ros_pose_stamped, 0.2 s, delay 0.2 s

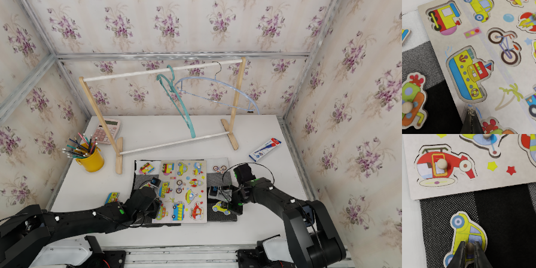R 197 -166 28, 7 49 -87, 99 -17 -1, 12. L 222 113 31, 61 -28 -74, -43 -90 -1, 0. Camera -134 -65 875, 65 -1 -76, -1 -100 1
right_pose: {position: {x: 0.1970, y: -0.1663, z: 0.0284}, orientation: {x: -0.740, y: -0.622, z: -0.192, w: 0.170}}
right_gripper: {position: 0.0119}
left_pose: {position: {x: 0.2221, y: 0.1128, z: 0.0307}, orientation: {x: 0.911, y: -0.206, z: 0.350, w: 0.075}}
left_gripper: {position: 0.0000}

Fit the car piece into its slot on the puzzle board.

right_pose: {position: {x: 0.1954, y: -0.1664, z: 0.0359}, orientation: {x: -0.736, y: -0.624, z: -0.206, w: 0.162}}
right_gripper: {position: 0.0022}
left_pose: {position: {x: 0.2159, y: 0.1163, z: 0.0174}, orientation: {x: 0.912, y: -0.212, z: 0.342, w: 0.075}}
